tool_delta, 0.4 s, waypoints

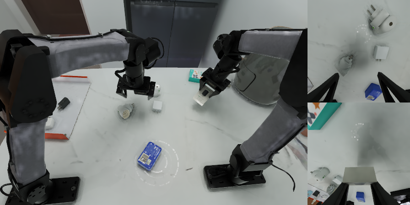R 248 472 425, -16 99 2, 72 13 -68, 47. L -48 462 384, 2 99 11, 99 -1 -11, 91. Camera 563, 3 79 61, 100 -4 0

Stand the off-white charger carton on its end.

R491460471518561455498 L457374494499477498484
